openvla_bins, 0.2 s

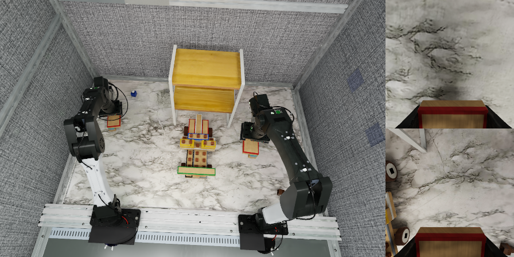R 241 35 897, -1 27 96, 99 14 -3, 63. L -400 -78 1102, -5 24 97, 99 -12 8, 63. Camera 981, 2 -48 -88

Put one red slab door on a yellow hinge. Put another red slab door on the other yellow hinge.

85 122 126 129 124 120 60 128 128 128 128 128 128 63
